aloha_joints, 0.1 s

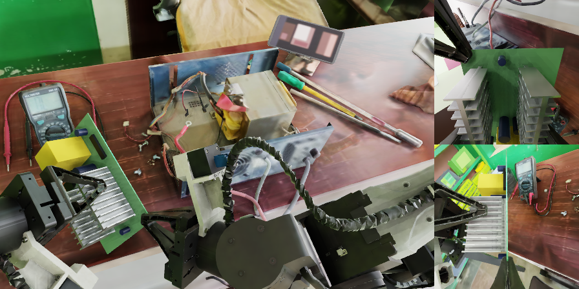R joints 91 85 40 17 41 53, 102 -9 163, 64 68 -37, 46 -72 -52, 2. L joints -72 67 37 -3 -12 102, 146 70 168, 45 -71 -55, 1 61 -79, 68. Camera -81 3 573, 55 -25 -80, -26 -96 12
[-1.251, 1.173, 0.644, -0.059, -0.204, 1.783, 0.73, 1.593, 1.479, 0.689, 0.290, 0.711, 0.933, 0.02]

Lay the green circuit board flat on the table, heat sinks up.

[-1.250, 1.173, 0.641, -0.055, -0.202, 1.783, 0.64, 1.593, 1.480, 0.689, 0.290, 0.711, 0.933, 0.00]
